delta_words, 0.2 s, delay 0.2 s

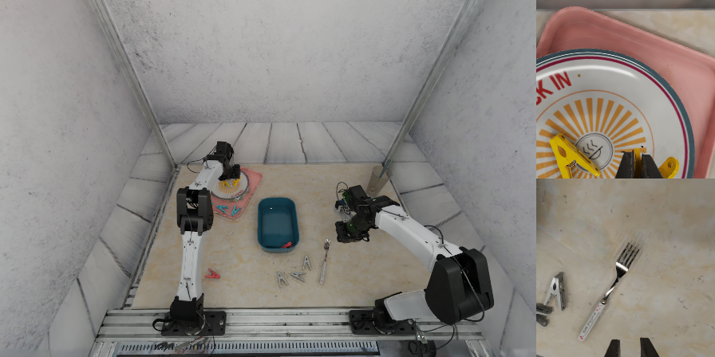R 262 759 385, -18 98 10, 97 16 19, 16. L -169 799 735, 16 86 49, 99 -14 -8, 3. Camera 879, -1 74 67, 100 1 0

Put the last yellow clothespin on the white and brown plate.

R right 0 close 1 L down 28 away 8 tipaway 1 ccw 1 close 3
